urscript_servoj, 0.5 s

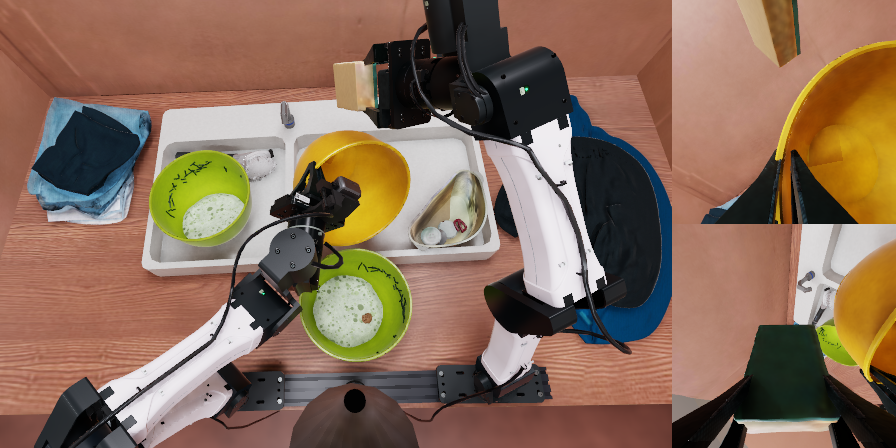R joints 25 110 146 -76 -17 105, 397 -23 434, 55 57 -61, -72 -5 -69, 55. L joints -45 66 36 29 -38 42, 328 65 321, 99 -13 -1, -10 -73 -68, 6. Camera 3 19 887, 38 2 -93, -3 -100 -4
servoj([0.4334, 1.9254, 2.5474, -1.3203, -0.3028, 1.8271]) # right
rq_move(102) # right
servoj([-0.7876, 1.1569, 0.6290, 0.5142, -0.6598, 0.7315]) # left
rq_move(239) # left

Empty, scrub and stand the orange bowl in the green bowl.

servoj([0.3898, 1.9630, 2.4608, -1.2854, -0.3736, 1.8210]) # right
rq_move(215) # right
servoj([-0.7913, 1.1656, 0.5694, 0.6843, -0.5953, 0.8858]) # left
rq_move(255) # left
